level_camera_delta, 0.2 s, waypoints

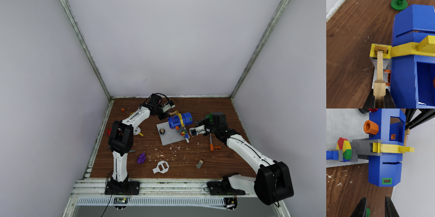R 209 737 471, -51 60 61, -20 -77 60, 26. L 26 767 578, 64 71 28, 39 1 -92, 13. Camera 910, -1 77 64, 100 2 0

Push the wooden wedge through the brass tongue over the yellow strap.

R500500500500500500499 L502497499500502498487
